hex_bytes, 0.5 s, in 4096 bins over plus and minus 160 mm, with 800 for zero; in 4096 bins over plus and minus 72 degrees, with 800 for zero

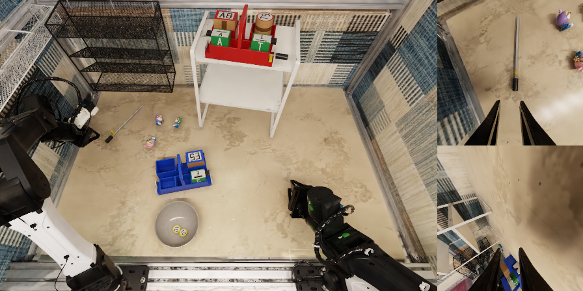R 229 683 255, -14 58 81, -13 80 -59, 30. L -459 665 452, 21 85 49, 88 5 -46, 28. Camera 744, -1 86 52, 100 1 0

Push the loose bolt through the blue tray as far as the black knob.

800800800800800800AF07FC809803801802800B31
